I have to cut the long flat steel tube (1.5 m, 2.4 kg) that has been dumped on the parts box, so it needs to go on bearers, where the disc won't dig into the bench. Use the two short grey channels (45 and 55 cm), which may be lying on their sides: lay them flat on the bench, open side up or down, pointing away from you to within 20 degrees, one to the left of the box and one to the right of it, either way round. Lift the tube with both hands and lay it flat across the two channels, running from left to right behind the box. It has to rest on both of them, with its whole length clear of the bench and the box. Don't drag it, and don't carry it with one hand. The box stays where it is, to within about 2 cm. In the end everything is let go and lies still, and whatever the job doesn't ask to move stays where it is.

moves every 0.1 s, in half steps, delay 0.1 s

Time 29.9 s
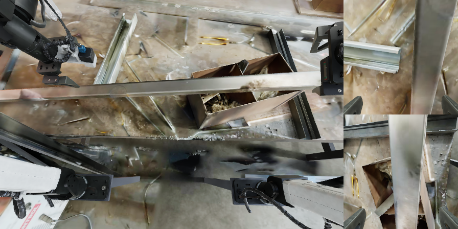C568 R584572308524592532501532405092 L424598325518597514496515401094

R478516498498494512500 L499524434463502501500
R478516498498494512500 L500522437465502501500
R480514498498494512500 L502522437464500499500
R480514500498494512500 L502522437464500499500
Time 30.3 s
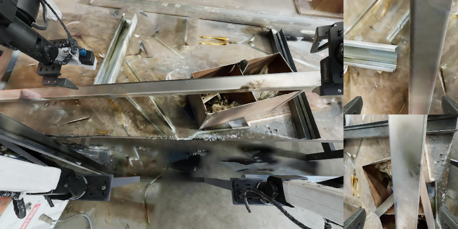C568 R584572308524592532501533405092 L423599324516598514495515401094

R478516500498494512500 L502522437464500499500
R478516500498494512500 L502522437465500499500
R480516498498494512500 L502522437465500499500
R480516498498494512500 L504522438465500499500
R480516498498494512500 L504520440466500497500
R480514498498494512500 L504520440466500497500
R480514500498494512500 L504520440466500497500
R482512500498494512500 L504520440466500497500
R482512500498496510500 L504520440466500497500
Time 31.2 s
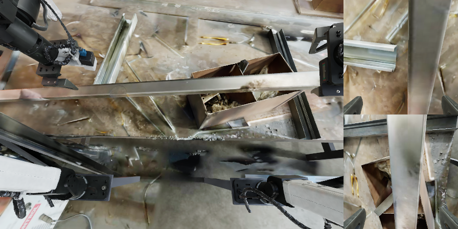C568 R583573308523592532501532405092 L423599324516598513495514401094

R484510501498496510500 L503520442468500498500
R484510499496496509500 L504516448470500498500
R484510499496496509500 L503510456476500499500
R484510499498496510500 L502506462480500498500
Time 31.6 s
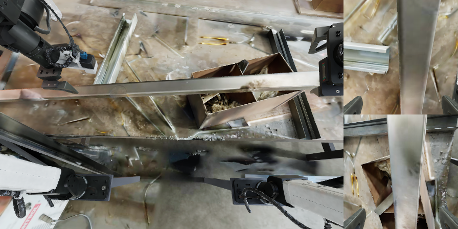C568 R583573308523592532501532405092 L423601321517598506495507400094

R484510499496496509500 L503504464482500498500
R486510499496496507500 L503504466482500498500
R486510499496496507500 L503504466482500498500
R486510499496496507500 L503504466482500498500
R486510499496496507500 L503504466484500499500
R486510499496496507500 L503504466484500499500
R486510499496496507500 L502504470484500499500
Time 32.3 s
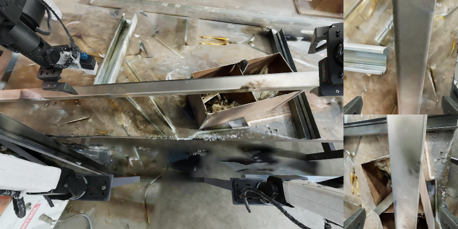C568 R582573308521592532501532405092 L423601320517598505495506400094

R490510500497496505500 L502504472486500499500
R492508498 L502504472486500499500
R496506499 L501502474488500500500
R496506499 L501502474486500499500
